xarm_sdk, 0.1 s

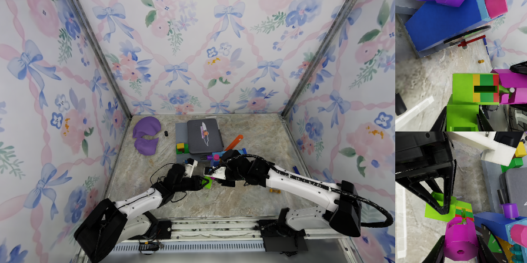R 197 -9 172, 29 50 -82, 96 -9 28, 37. L 189 46 118, 26 -86 -44, -29 -51 81, 30. Camera -116 85 900, 62 -1 -78, -1 -100 0
right.set_servo_cartesian([197.1, -8.8, 172.4, 160.9, -30.3, 94.5])
right.set_gripper_position(339)
left.set_servo_cartesian([189.2, 45.9, 118.1, 118.7, -22.7, 5.1])
left.set_gripper_position(275)

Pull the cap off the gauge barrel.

right.set_servo_cartesian([194.6, -18.6, 183.6, 160.8, -30.0, 93.3])
right.set_gripper_position(220)
left.set_servo_cartesian([191.5, 49.5, 113.2, 119.8, -22.2, 5.8])
left.set_gripper_position(149)
